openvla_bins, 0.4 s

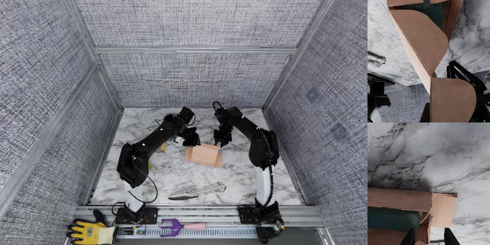R 210 137 924, -14 76 64, 97 22 -4, 32. L 81 114 826, 62 51 60, 21 -84 50, 2. Camera 881, 0 -64 -77

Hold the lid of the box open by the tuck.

122 134 131 127 127 128 77 128 128 128 128 128 128 0
